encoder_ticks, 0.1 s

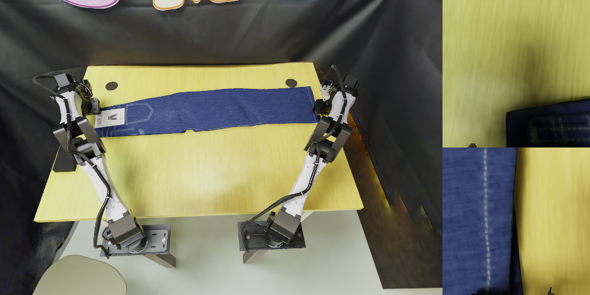R joints -33 157 146 -55 -14 -30, 538 -522 27, 47 1 -88, 1 -100 0, 44. L joints 28 154 142 -51 11 20, 559 493 31, 47 4 -88, 10 -99 1, 45. Camera -156 -31 877, 51 -3 -86, -4 -100 2
1675,3834,3705,1421,1885,1704,44,2367,3804,3660,1465,2176,2272,45

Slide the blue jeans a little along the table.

1677,3825,3674,1431,1890,1704,44,2366,3805,3630,1475,2172,2273,44
